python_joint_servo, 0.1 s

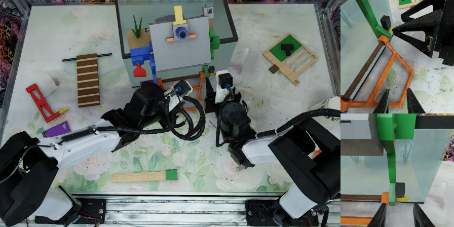R joints 36 103 25 66 24 4, 376 -117 103, 96 20 -18, 20 -98 0, 38. L joints -43 94 46 12 4 13, 315 -7 94, 54 -61 -58, -81 -57 -14, 25. Camera -1 3 844, 34 2 -94, 1 -100 -2
right.servo_j([0.620, 1.803, 0.442, 1.159, 0.421, 0.076])
right.gripper.move(0.038)
left.servo_j([-0.756, 1.636, 0.800, 0.215, 0.074, 0.234])
left.gripper.move(0.025)

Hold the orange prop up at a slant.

right.servo_j([0.624, 1.785, 0.435, 1.150, 0.434, 0.089])
left.gripper.move(0.026)
